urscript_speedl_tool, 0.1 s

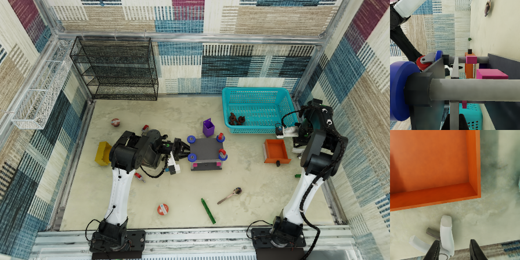R 482 919 574, 0 100 5, 17 -5 98, 31. L 7 900 508, 99 0 -17, 1 100 3, 6. Camera 982, 1 82 57, 100 -1 0

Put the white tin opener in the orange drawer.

speedl(in_tool([-0.027, 0.005, 0.014, 0.01, -0.03, -0.10]), a=5) # right
rq_move(171) # right
speedl(in_tool([0.000, 0.000, 0.000, 0.00, 0.00, 0.00]), a=5) # left
rq_move(255) # left
